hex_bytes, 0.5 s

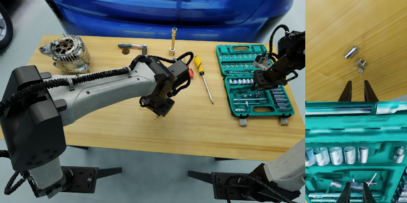R 436 536 300, 0 100 -1, 100 0 -3, 20. L 11 519 200, 2 100 3, 80 0 -60, 19. Camera 575, -1 91 41, 100 2 0

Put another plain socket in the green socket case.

7FB803803800800800D507FE8017FC7F680A809CE3
